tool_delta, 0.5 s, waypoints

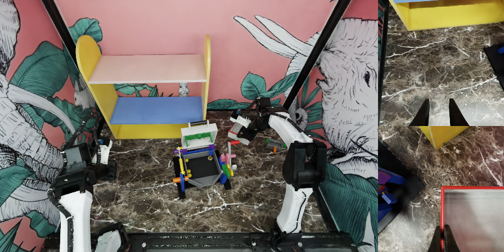R 247 745 559, -45 86 23, 57 8 82, 4. L -301 655 348, 6 77 64, 100 0 -10, 24. Camera 878, 0 77 64, 100 0 0

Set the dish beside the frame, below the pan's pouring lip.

R441469460479496534496 L500500500500500500500
